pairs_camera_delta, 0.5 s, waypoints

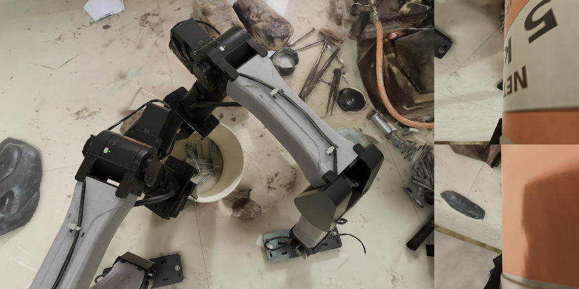R -92 -15 566, -56 54 62, 72 69 5, 7. L -54 108 562, 39 41 83, 48 -85 19, 6. Camera 787, 0 -33 -94

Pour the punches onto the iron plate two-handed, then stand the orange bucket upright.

R: position x=-34 y=-132 z=-48 rotation rx=+29.9 ry=-4.2 rz=+19.9 grip=-7 | L: position x=-72 y=-137 z=+23 rotation rx=+28.9 ry=-1.4 rz=+19.6 grip=-6
